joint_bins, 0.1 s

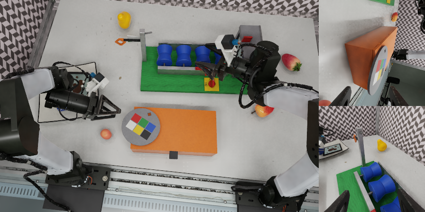R joints 15 106 50 38 -49 -15, 407 -61 155, 40 89 -20, 91 -41 1, 70. L joints 15 97 43 -66 59 32, 200 207 96, -3 -90 -44, 1 -44 90, 53. Camera -11 50 799, 33 2 -94, 10 -99 1

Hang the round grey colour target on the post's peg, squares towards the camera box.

128 128 128 128 128 128 194 128 128 128 128 128 128 143
